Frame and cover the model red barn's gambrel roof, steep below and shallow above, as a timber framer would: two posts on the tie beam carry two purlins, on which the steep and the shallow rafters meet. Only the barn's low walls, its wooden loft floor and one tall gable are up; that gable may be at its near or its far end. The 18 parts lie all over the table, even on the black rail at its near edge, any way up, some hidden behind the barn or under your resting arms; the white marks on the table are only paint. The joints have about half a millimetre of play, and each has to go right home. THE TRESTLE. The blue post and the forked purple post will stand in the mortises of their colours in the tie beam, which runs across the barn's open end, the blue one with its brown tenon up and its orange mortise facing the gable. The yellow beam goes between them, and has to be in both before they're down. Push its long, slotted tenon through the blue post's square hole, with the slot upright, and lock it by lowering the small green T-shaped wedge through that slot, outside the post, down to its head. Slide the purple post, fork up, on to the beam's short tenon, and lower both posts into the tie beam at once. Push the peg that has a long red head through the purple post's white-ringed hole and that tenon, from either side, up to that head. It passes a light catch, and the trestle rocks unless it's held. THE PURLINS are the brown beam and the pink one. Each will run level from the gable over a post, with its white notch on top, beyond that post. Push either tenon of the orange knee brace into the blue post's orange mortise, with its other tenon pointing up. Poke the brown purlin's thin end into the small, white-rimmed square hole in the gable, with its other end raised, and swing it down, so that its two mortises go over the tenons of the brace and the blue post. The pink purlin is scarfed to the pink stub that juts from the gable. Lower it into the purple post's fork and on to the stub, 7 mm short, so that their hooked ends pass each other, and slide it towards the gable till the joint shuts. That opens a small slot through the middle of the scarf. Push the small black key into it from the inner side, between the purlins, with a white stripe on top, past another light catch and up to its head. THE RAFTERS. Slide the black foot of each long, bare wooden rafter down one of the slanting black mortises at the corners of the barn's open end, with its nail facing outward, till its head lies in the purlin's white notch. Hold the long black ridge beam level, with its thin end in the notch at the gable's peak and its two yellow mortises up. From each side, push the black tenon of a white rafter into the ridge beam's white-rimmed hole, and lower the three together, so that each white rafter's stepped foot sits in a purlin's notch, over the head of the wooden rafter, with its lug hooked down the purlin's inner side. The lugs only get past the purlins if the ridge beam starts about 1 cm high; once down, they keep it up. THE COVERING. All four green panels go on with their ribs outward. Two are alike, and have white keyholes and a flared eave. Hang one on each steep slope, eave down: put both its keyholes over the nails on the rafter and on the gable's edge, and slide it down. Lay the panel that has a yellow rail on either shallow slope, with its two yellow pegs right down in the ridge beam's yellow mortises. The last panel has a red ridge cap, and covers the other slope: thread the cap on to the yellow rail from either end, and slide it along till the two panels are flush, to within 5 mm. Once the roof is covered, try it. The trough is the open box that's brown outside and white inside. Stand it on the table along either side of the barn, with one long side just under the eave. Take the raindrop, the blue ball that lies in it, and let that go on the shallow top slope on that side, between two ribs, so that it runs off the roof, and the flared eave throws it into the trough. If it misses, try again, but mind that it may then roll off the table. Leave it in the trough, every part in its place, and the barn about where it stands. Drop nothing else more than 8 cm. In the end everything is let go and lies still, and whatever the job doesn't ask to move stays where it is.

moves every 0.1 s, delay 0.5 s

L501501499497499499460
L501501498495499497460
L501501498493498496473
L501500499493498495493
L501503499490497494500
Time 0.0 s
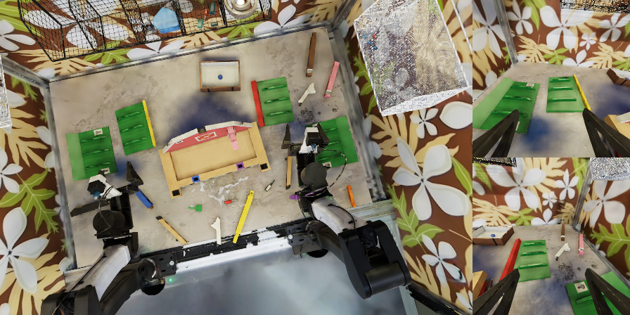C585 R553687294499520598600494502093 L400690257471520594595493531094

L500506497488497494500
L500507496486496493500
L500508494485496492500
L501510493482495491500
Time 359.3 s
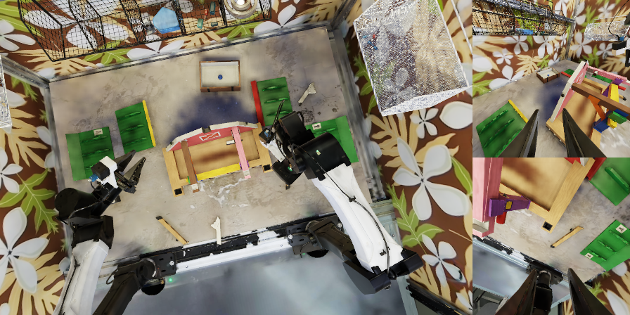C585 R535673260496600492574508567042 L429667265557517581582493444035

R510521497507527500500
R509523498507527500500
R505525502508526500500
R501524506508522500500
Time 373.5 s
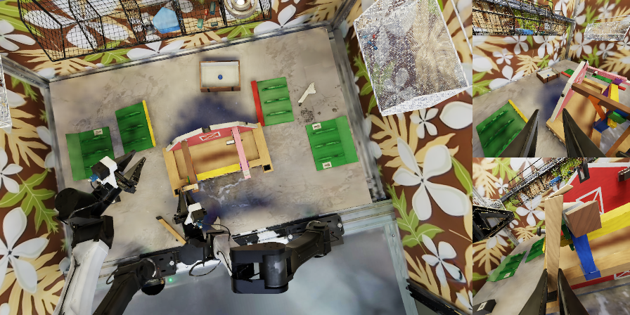C585 R457690240472502596586545524013 L429667265557517581582493444035

hold
hold
hold
R500500499
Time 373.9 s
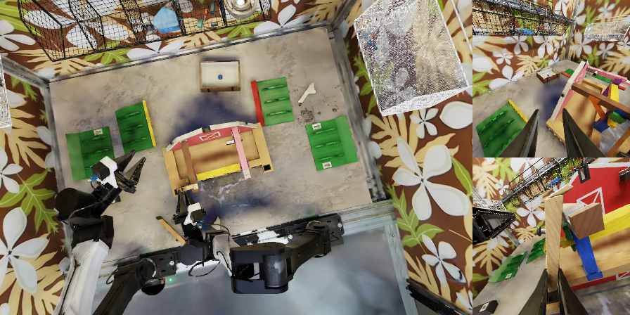C585 R456690240472502596586546524013 L429667265557517581582493444035

R500500498
R499502497
R498503498
R498505499
R497506500
R497507500
R497507500
R498505500
R499503500
R499503500
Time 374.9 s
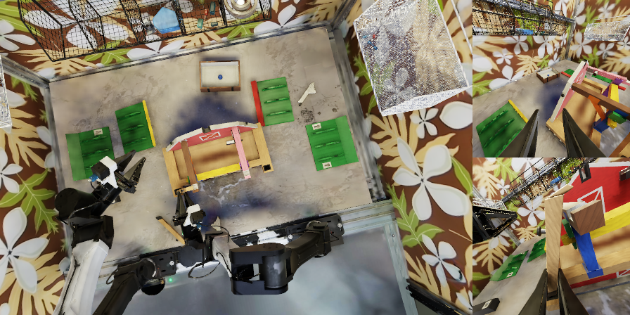C585 R456690239472502596586546524013 L429667265557517581582493444035

R499503500
R499502500
R499502500
R499502500
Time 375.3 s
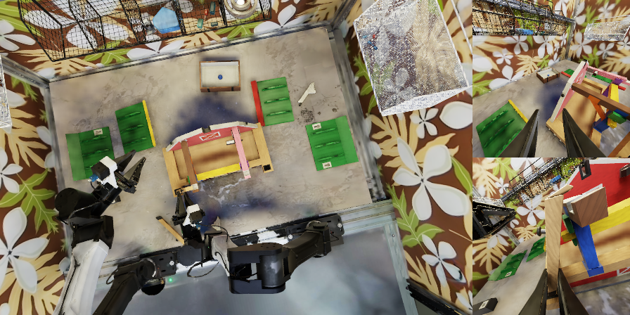C585 R455692239473502596586545524013 L429667265557517581582493444035

R499502500
R499502500
hold
hold
hold
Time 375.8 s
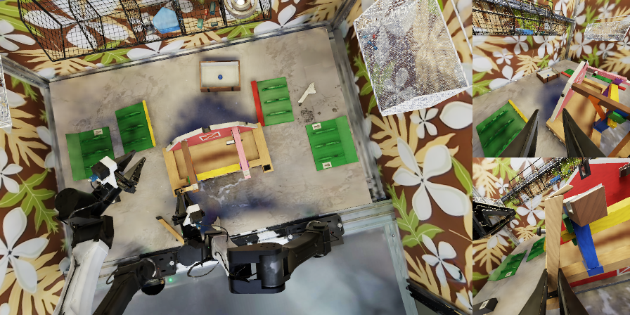C585 R455692239473502596586546523013 L429667265557517581582493444035

R500501501
R500500502
R499502501500499501490
R499504500500499502490
R498506500499499504490
R498507499499499504490
R497506499499499504490
R497506499499500503490
R497506498500499501490
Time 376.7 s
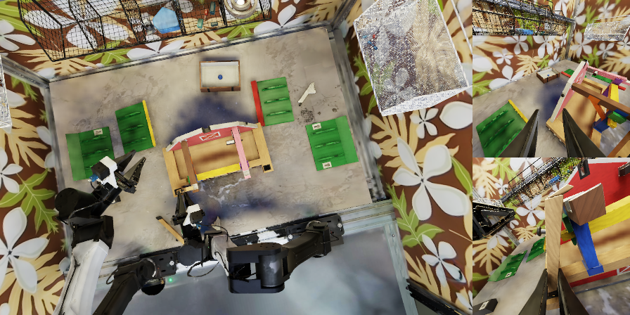C585 R455692239473501596585547523013 L429667265557517581582493444035

R497507497500498499490
R497507498500497498490
R496506498500497498490
R496506498500497498490
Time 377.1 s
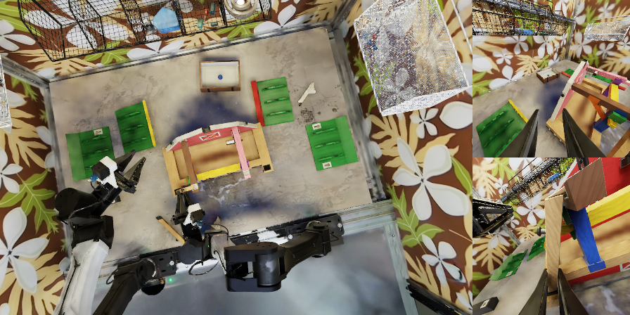C585 R455694239472501596584549524013 L429667265557517581582493444035

R497506498500497498490
R496506498500497498490
R496506497500497498490
R497506498500497498490
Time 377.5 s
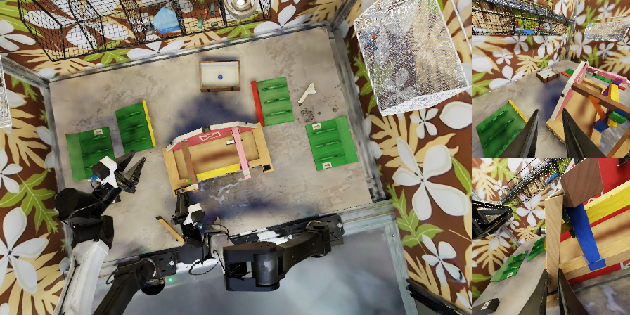C585 R455695239473501596583550523013 L429667265557517581582493444035

R497506498500497498490
R499503500500499499490
R501499502500501501490
R501499501500501501514
R501500501500501501513
R501499501500501501510
R501497502
R501494501
R501494502
R501494501
R501494501
R501495501
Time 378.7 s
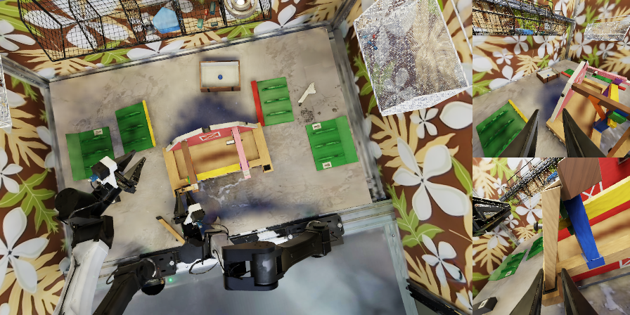C585 R455696239473501596584549523024 L429667265557517581582493444035

R501495501
R500496501
R500496501
R500496501
R501497501
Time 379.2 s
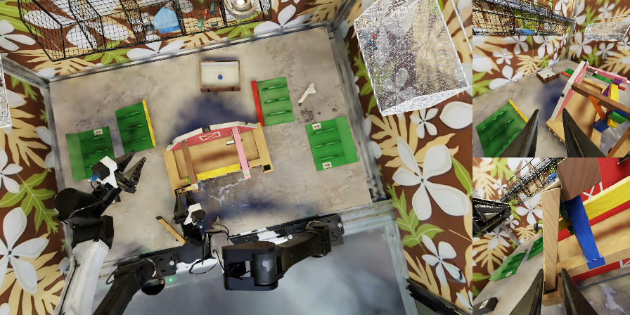C585 R455696239473501596583550523024 L429667265557517581582493444035

R501497501
R500497501
R500497501
R500497500
R500497500
R500497500
R500498500
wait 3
R504500488500500499520
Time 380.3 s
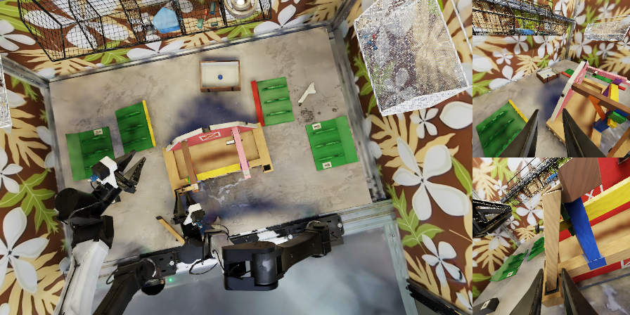C585 R454695239473501596583551523024 L429667265557517581582493444035

R507500477500500499520
R510500472499500499511
R512501472
R514502484 L500504493500505506500
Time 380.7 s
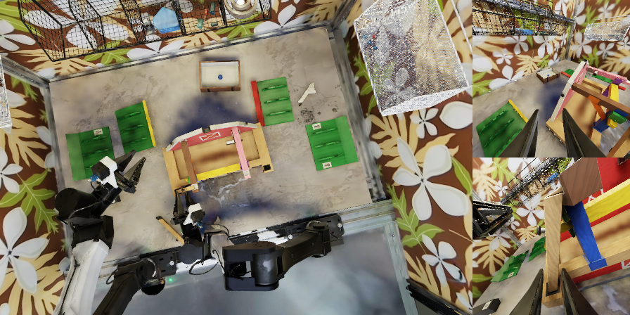C585 R454695239473501596583551523024 L429667265557517581582493444035

R514503495499502498500 L501508486500509511500
R514504501498502497500 L503510481499513515500
R513503501498502497500 L503507479500515516500
R512503501498501497500 L505507478500516516500
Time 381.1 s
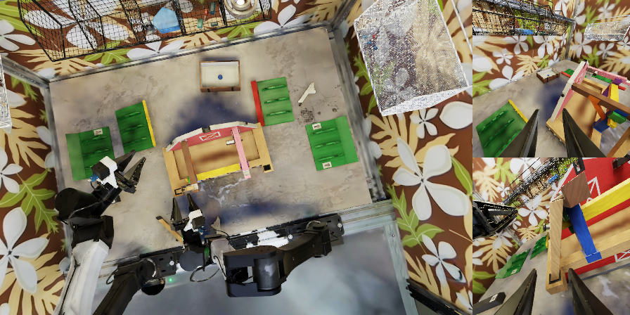C585 R455693233472501596582552523044 L429667265557517581582493444035

R513506501498501497500 L506510476499516515500
R514510501499501495500 L507513475499516515500
R514509501499501495500 L506512474499516514500
R514508501499501496500 L506511473499516515500
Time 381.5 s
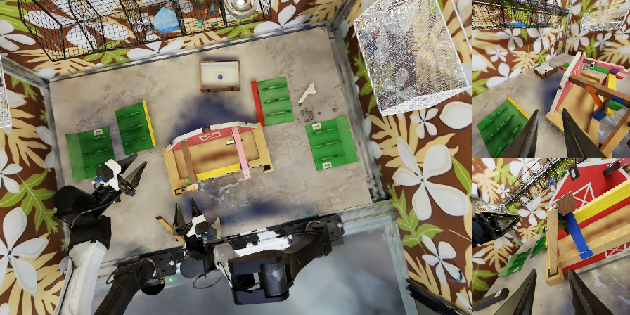C585 R458691231473502596582553522044 L429670263560524576579500438035

R515506501498502496500 L506511472498517515500
R515505501498502496500 L507513470498518516500
R515505502498502496500 L506515468497519517500
R515505502499501496500 L505520467495519518500
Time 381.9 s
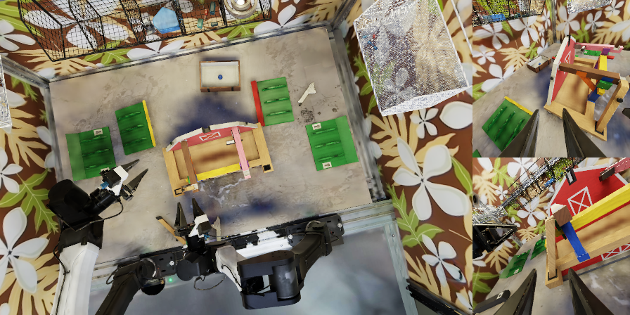C585 R460689231473504596582554520044 L430673258565534568569511428035

R514505502499501497500 L505521466495519519500
R514504502498501497500 L505521465494519520500
R515504502498501496500 L505520464495520520500
R516504502498501496500 L505519465495520520508
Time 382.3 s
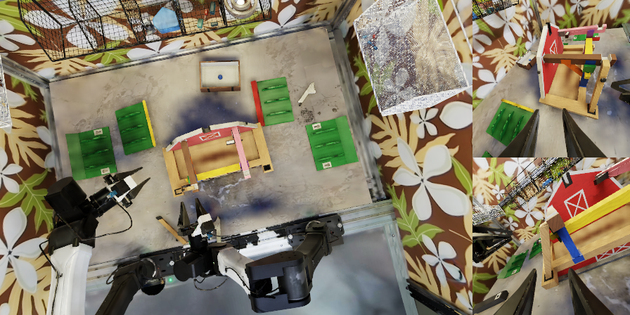C585 R463688232474507596583553518044 L431674252568545558554523419035

R515504502498501496500 L504518465495520520508
R515503503498501496500 L504517465495519520505
R515503503497501496500 L503515465495519520500
R515501503497502496500 L502513465496519520500
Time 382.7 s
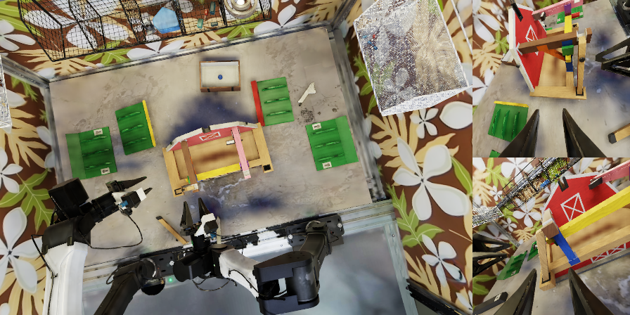C585 R466687232475508597583554517044 L432679244567559545534530411035

R516500503497502497500 L501513465495519520500
R518499503497502497500 L500515464495518521500
R521499503497502496500 L500516463494518521500
R522497504496502496500 L499518461493517521500
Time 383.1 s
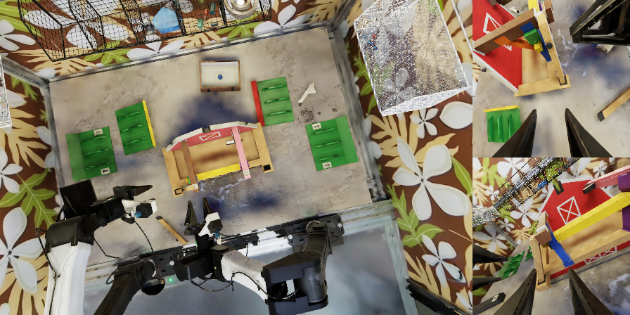C585 R470686233476511597584553515044 L434685237560573532510532406042

R523497505496502495500 L498519460492517521500
R526495506495502495500 L497520460492516521500
R529494507495503495500 L496519461493516521500
R536493508494503494500 L495519461493516522500
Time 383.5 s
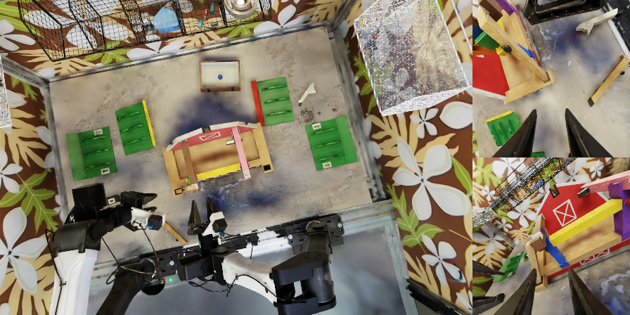C585 R473684233477514596584553512044 L435688230549585522486532407042

R541494509493503493500 L494518462493515522500
R547495511491504492500 L492517465493513521500
R550495512490504491500 L491515468493511519500
R550497512490504490500 L490513470493508518500
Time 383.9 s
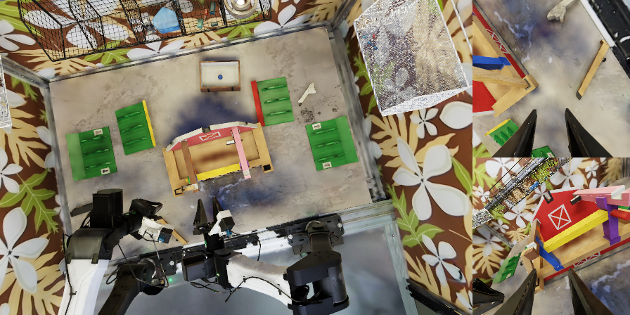C585 R478680234478519596584554509044 L437692222534593513462526411042

R551499513490504488500 L490516474494505515500
R551501514489504488500 L489520477494503512500
R548503514489504487500 L489522480495501510500
R548504515489503487500 L492515486496500507500
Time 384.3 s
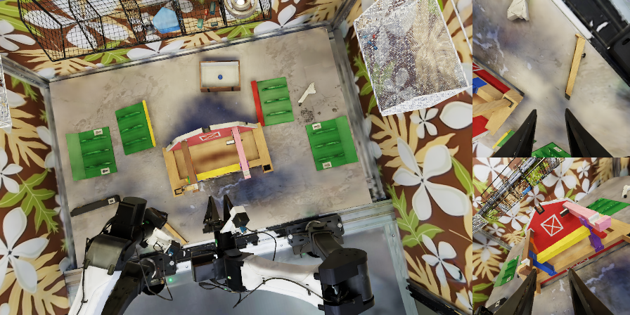C585 R488674237480526594583556502044 L439696214517598507442516420042

R547506516488502486500 L494508490497499505500
R543508515489501486500 L494504492497498503500
R540510516488501486500 L494503491496498503500
R538512518487500486500 L495503489495499503500
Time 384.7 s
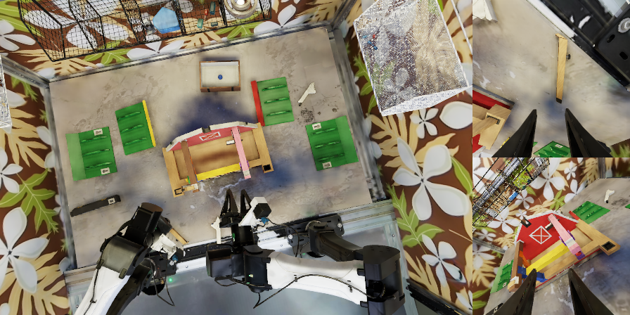C585 R502668243485537592583555492044 L438701209505600504434506426042

R538514519486500486500 L494503489495499503500
R536516521485500487500 L495503489495499503500
R532519523484499488500 L495503490495499502500
R528521524484498489500 L497502493497500501500
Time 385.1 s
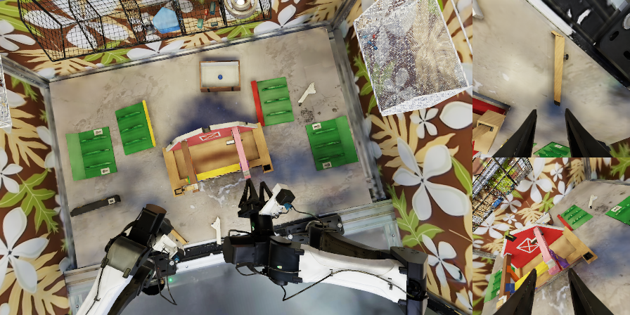C585 R515664249490546588583552482044 L438703209503600505433505426042

R523523526484497490500 L498501496
R519524527484496492500
R517525530484496494500
R507520520488495495500
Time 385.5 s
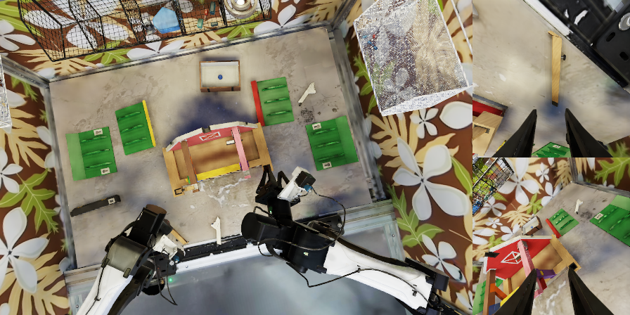C585 R528664258498556583584545471044 L437703208501600503433503425042

R503519523489495497500
R502517527490495498500
R510518537489499498500
R505514528492498499500
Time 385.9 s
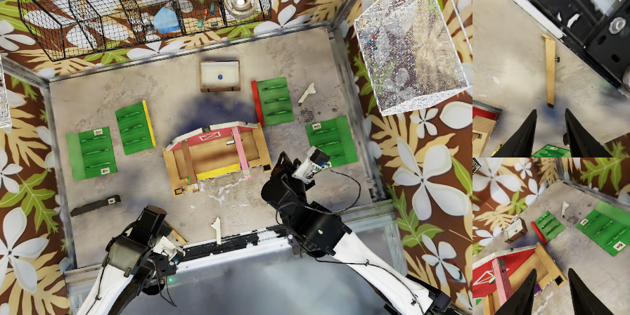C585 R539668268507567574585535461044 L436704206500600500434500425042

R502514528492498499500
R504516530492498500500
R508521539490500499500
R506518529492500499500
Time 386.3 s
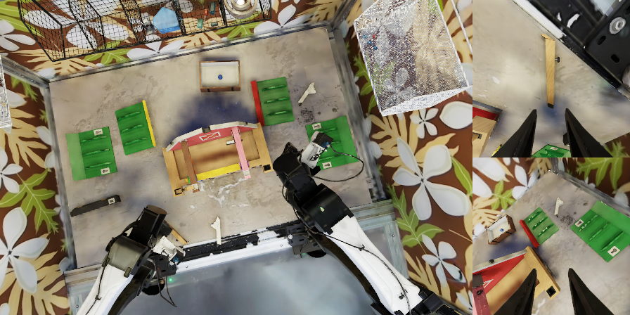C585 R544673276510575565586526457044 L436704206500600500434500425042

R503519528492499499500
R504520530492500499500
R508524538491501499500
R507522528493501499500
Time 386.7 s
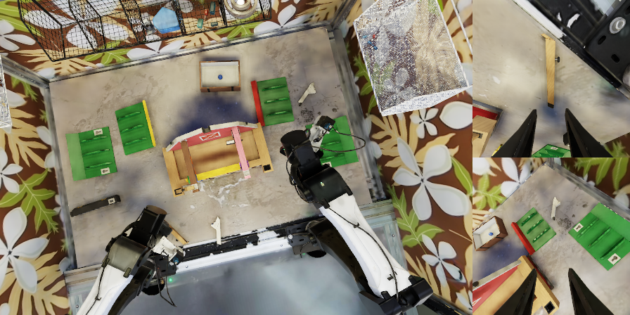C585 R548677285513580559586521453044 L436704206500600500433500425042

R506523527492501499500
R506523529492501499500
R508527538490502499500
R509526524491502499500
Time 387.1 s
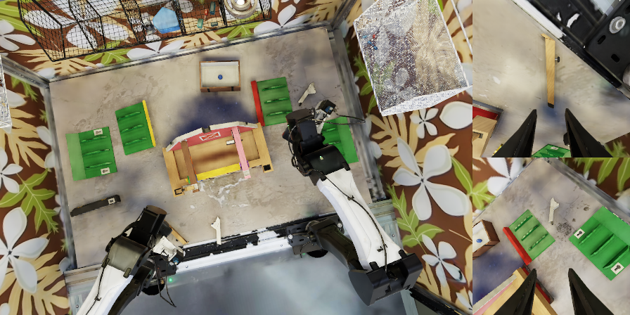C585 R550682295515584552585516450044 L436704206500600501433500426042

R508528521489501499500
R507527519489501499500
R507527525490501499500
R509530519489502498500
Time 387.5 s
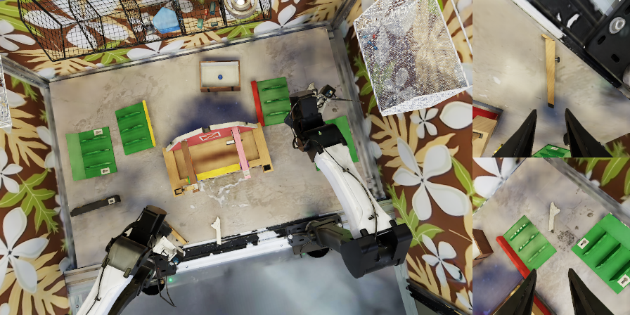C585 R553686305517587547584512447044 L437704206500600500433501426042

R506527508490501498500
R504525504491501499500
R504525502492501499500
R504525503493501499500
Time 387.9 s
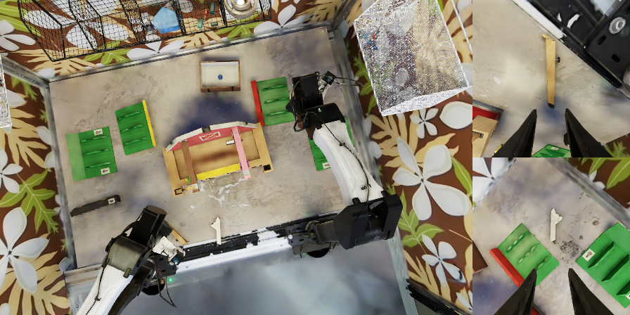C585 R555691315519589542583509445044 L437704206500600501433501426042

R505526502493501499500
R504525501493500499500
R504524503494500499500
R503523504494501500500
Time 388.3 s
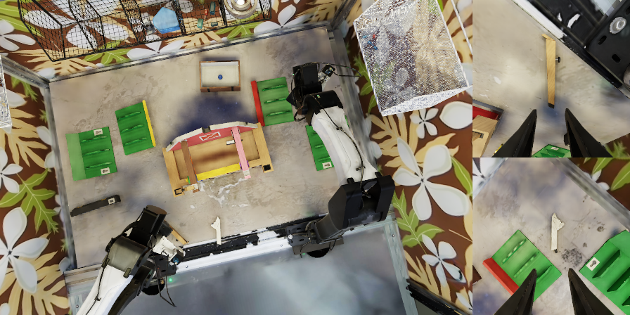C585 R556694320520590538582505444044 L437704206500600501433501426042

R503523503494501500500
R503521501495501500500
R502519498495501500500
R502518498495500500500
